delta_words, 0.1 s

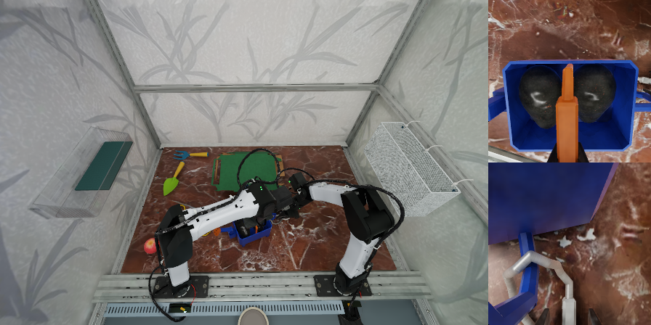R 150 862 415, -59 80 -8, -15 -1 99, 29. L 30 727 336, -11 95 28, 93 0 38, 12. Camera 882, 0 76 65, 100 1 0

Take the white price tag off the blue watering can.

R left 1 down 3 near 2 tipnear 1 tipleft 1 open 1 L close 12
